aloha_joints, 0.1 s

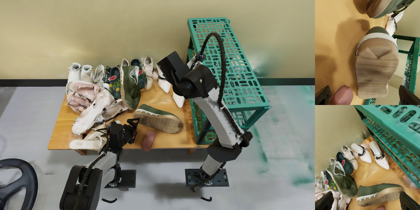R joints 44 97 133 -92 39 71, 311 -82 420, 75 -15 -64, -47 -80 -37, 93. L joints -10 59 3 26 19 -82, 259 128 73, 75 -46 -47, 42 -21 88, 93. Camera -149 26 953, 53 -1 -85, -1 -100 1
[-0.180, 1.029, 0.049, 0.462, 0.326, -1.430, 1.00, 0.761, 1.688, 2.328, -1.603, 0.672, 1.235, 1.00]

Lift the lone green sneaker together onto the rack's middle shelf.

[-0.178, 1.019, 0.045, 0.508, 0.332, -1.437, 1.00, 0.826, 1.808, 2.189, -1.650, 0.730, 1.661, 1.00]
